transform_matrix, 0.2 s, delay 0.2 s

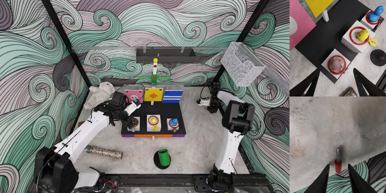R 464 -466 19, 8 -29 -95, 86 -46 21, 48. L 307 133 167, 34 -41 -85, -76 -65 1, 80. Camera -55 59 792, 65 0 -76, 0 -100 0
right matrix: 0.501 0.862 0.082 0.464 0.839 -0.460 -0.290 -0.466 -0.212 0.214 -0.954 0.019; gripper: 0.048
left matrix: 0.552 -0.764 0.336 0.307 -0.644 -0.646 -0.410 0.133 0.530 0.010 -0.848 0.167; gripper: 0.080

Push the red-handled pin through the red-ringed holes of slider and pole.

right matrix: 0.500 0.862 0.080 0.463 0.841 -0.461 -0.284 -0.466 -0.209 0.209 -0.955 0.018; gripper: 0.004
left matrix: 0.552 -0.764 0.335 0.307 -0.645 -0.646 -0.409 0.133 0.529 0.010 -0.849 0.167
